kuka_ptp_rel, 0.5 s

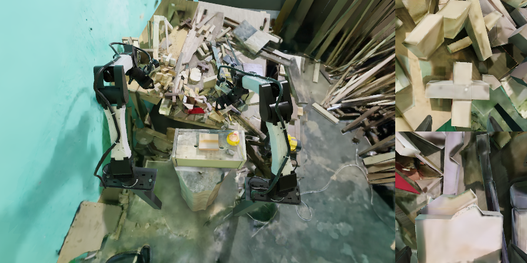R joints 19 143 105 -44 -20 -21, 446 -81 86, 1 39 -92, 66 -69 -28, 91. L joints 9 138 107 -46 20 51, 514 319 131, 27 -30 -91, -71 -70 2, 50. Camera -199 13 1020, 45 3 -89, 9 -100 2

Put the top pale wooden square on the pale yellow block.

R: PTP_REL {A1 -0.03, A2 0.13, A3 0.09, A4 -0.01, A5 0.00, A6 -0.04}
R: GRIP(91.8)
L: GRIP(49.8)
